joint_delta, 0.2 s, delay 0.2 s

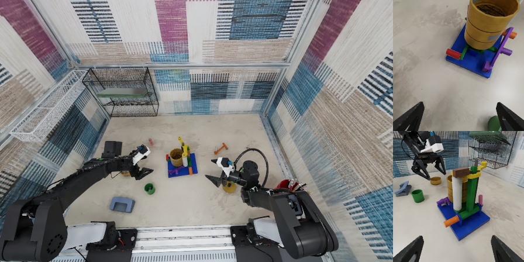R joints 7 78 10 54 -56 -11, 256 -129 128, 42 89 -14, 90 -43 -2, 82. L joints -3 79 44 -25 38 44, 302 185 102, 34 -63 -69, -85 -52 6, 90. Camera -45 -60 794, 62 -1 -78, -3 -100 -1

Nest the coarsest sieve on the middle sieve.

R500500500500500500501 L599488531377478606501
